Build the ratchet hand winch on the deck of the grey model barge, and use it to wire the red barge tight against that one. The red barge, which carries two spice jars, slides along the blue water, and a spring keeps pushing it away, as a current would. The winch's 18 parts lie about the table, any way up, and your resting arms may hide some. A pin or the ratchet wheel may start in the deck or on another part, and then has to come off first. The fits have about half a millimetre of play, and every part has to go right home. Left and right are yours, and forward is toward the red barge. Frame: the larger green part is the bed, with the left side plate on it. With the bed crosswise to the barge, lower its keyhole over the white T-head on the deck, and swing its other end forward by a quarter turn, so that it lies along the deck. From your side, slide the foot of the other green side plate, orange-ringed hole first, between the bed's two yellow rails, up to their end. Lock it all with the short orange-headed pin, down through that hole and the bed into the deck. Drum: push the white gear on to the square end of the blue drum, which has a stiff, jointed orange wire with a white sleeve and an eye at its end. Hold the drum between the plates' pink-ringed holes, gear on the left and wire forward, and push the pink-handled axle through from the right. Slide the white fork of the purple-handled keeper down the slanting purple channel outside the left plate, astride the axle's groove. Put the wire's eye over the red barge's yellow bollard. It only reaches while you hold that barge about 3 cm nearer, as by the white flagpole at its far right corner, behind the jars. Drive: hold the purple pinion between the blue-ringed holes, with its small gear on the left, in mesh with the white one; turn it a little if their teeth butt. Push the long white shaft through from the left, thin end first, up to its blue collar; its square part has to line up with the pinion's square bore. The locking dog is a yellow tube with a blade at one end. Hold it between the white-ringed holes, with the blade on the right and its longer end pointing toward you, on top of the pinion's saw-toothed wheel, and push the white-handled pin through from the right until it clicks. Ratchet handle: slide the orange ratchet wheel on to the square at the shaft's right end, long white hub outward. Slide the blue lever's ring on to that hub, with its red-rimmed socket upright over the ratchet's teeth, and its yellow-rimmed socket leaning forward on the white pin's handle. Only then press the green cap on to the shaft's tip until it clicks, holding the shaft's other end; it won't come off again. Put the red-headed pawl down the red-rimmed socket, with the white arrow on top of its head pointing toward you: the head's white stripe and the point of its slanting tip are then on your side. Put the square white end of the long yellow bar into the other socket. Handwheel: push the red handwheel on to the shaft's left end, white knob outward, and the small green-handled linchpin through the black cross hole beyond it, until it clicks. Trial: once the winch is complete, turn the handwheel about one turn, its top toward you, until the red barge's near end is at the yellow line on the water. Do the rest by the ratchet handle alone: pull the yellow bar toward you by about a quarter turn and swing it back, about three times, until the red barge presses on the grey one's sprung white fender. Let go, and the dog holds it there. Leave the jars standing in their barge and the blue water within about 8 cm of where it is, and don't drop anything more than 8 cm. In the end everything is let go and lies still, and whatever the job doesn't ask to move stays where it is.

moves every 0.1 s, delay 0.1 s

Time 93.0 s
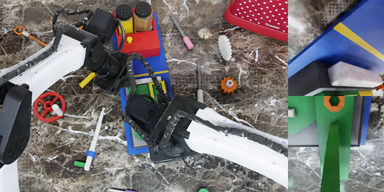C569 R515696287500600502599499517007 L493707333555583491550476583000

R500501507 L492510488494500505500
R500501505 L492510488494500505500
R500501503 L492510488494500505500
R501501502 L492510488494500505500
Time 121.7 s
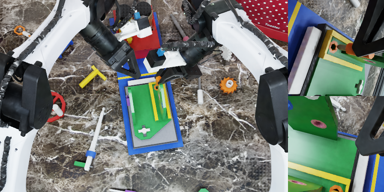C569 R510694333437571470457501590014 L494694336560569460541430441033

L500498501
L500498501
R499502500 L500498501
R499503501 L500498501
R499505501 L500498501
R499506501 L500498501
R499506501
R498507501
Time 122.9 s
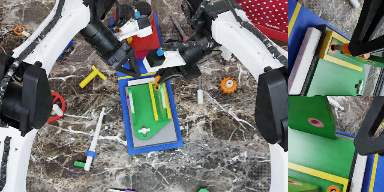C569 R509695333437572470457500590014 L495694336561569460541430441033

R500512498
R500510498
R500508498
R500508499
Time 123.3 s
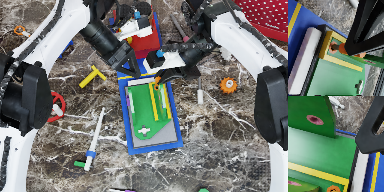C569 R510696333437572470457500590014 L495694336561569460541430441033

R500507499
R500506499
R500504500
R500503500
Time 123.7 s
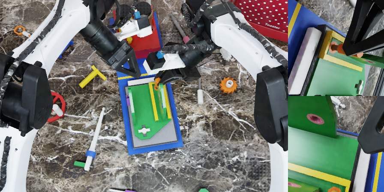C569 R509697333436571470457500590014 L495694336561569460541430441033

hold
hold
hold
R501504501501500499509
R501508501
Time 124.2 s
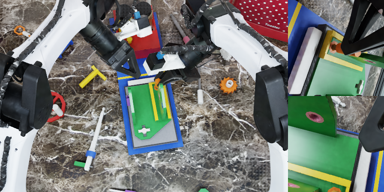C569 R509698333436571470457501590014 L494694336560569460541430441033

R502511501501500498500
R502512501500500497500
R503512501500500496500
R503514500500500496500
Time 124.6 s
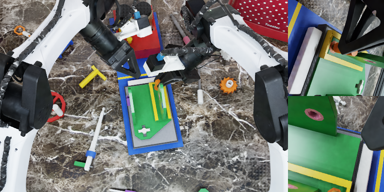C569 R509700333436571470457500590014 L494694336560569460541430441033

R504512500500500496500
R504508500500500496500
R504508500500500496500
R504508500500500496500
R504508500500500496500
R504508500500500496500
R503508500500500497500
R503507500
R503507500
R503507500
R503507500
R503507500
R503506500
R503506500
R503506500
R503506500
R503507500
R501502500500500499514 L491502504502499506508
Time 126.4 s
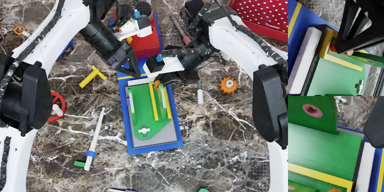C569 R509701333437571470457501590014 L494693336560569460541430441033

R499498500500500500512 L482505508505499512508
R497493499499500502506 L467504517510497520500
R496490498499500503500 L455503525515494527500
R498488498499500503500 L439501537521490534500
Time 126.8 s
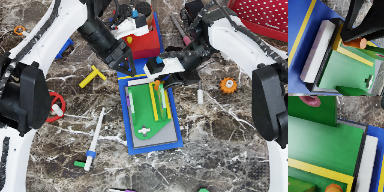C569 R510703333439573470457501590027 L489694339552578466548439437040

R499487497499500503500 L429501546525487539500
R502484498498499503500 L424503553529484541500
R504481498498499503500 L422506556530482541500
R507477499498499503500 L428511550527482538500
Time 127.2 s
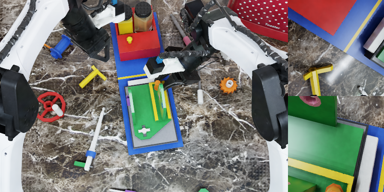C569 R511703333440574470457501590026 L469692350524597491570476433040

R508474501498500504500 L434515544524482534500
R506472503499500505500 L446516536520484527500
R502470503499500507500 L454514530518486522500
R497471502500500508500 L467509522514489516500
